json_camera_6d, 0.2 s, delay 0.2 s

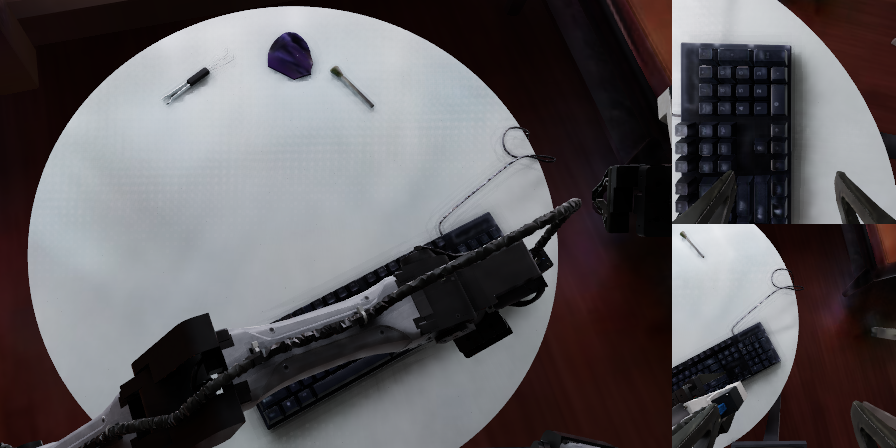R 322 -29 632, -5 -10 99, 100 -2 5, 93. L 182 108 810, 35 14 93, 47 83 -30, 72. Camera 868, 5 -37 -93
{"right": {"position": [0.322, -0.029, 0.632], "rotation": [-0.012, -0.995, -0.101, 0.999, -0.016, 0.047], "gripper": 0.093}, "left": {"position": [0.182, 0.108, 0.810], "rotation": [0.809, -0.542, -0.228, 0.471, 0.829, -0.302], "gripper": 0.072}}

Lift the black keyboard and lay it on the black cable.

{"right": {"position": [0.322, -0.029, 0.632], "rotation": [-0.012, -0.995, -0.101, 0.999, -0.016, 0.047], "gripper": 0.093}, "left": {"position": [0.172, 0.123, 0.850], "rotation": [0.860, -0.506, -0.069, 0.465, 0.831, -0.305], "gripper": 0.052}}
